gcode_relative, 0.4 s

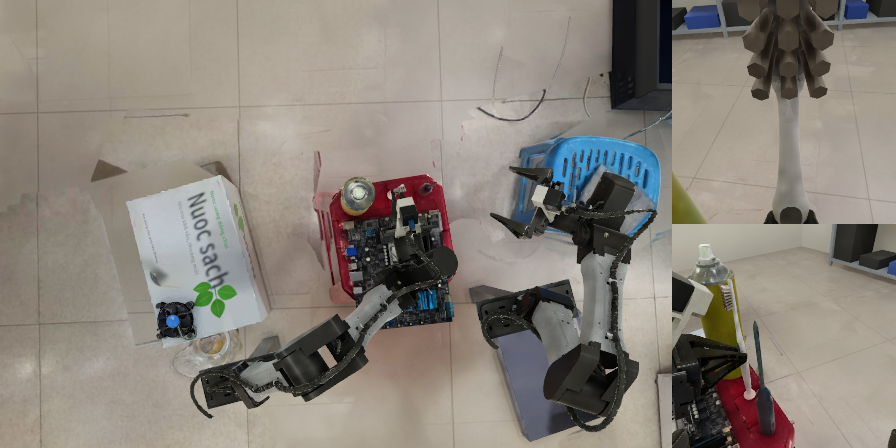R 254 -272 652, 59 79 -17, 80 -60 -2, 92. L 305 -84 551, 97 -4 -24, -5 -100 -1, 11. Camera 230 64 1794, 4 -1 -100, -24 -97 0

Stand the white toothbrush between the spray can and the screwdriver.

T1 G91 G1 X0.0 Y0.0 Z0.0 A0.0 B0.0 C0.0 S92.7
T2 G91 G1 X0.5 Y0.2 Z-0.5 A0.0 B0.0 C0.0 S5.2
